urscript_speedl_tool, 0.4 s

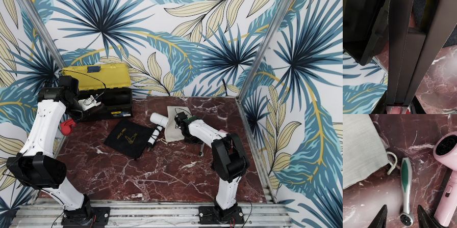R 167 818 463, 42 88 24, 90 -37 -23, 38. L -408 636 487, -14 93 35, 65 35 -67, 27. Camera 886, 2 78 62, 100 -2 0

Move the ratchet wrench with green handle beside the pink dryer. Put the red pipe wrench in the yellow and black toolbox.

speedl(in_tool([0.000, -0.001, -0.001, 0.00, 0.00, 0.00]), a=5) # right
rq_move(148) # right
speedl(in_tool([0.054, -0.096, 0.036, 0.25, 0.12, 0.49]), a=5) # left
rq_move(255) # left
